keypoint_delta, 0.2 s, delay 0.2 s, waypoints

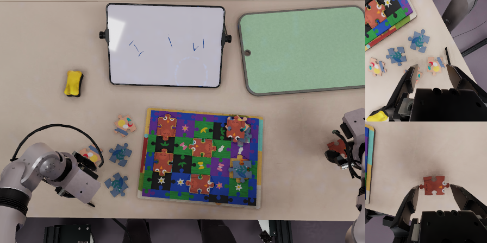R 369 813 134, -10 96 27, 95 1 31, 67. L -232 812 58, 24 96 -17, -57 0 -82, 63. Camera 859, -1 97 24, 100 1 0

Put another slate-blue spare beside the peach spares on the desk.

R500500501506500500494500497 L569483502506498495500500509
